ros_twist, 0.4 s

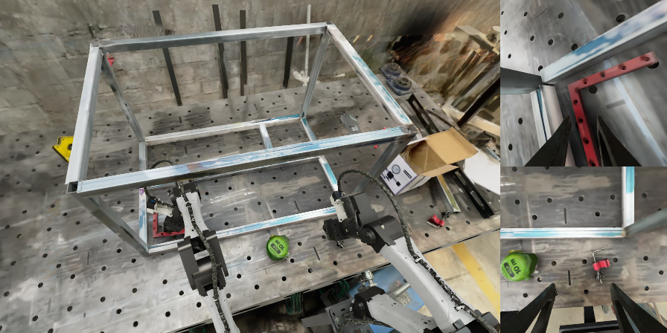R 252 -205 146, 40 -4 -91, -9 -100 0, 73. L 459 341 45, 0 59 -81, 87 -40 -29, 37. Camera 58 188 954, 52 -20 -83, -31 -95 3

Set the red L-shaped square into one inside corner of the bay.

right_twist: {linear: {x: 0.000, y: 0.000, z: 0.000}, angular: {x: 0.00, y: 0.00, z: 0.00}}
right_gripper: {position: 0.074}
left_twist: {linear: {x: -0.014, y: -0.013, z: 0.006}, angular: {x: -0.07, y: -0.36, z: 0.52}}
left_gripper: {position: 0.041}
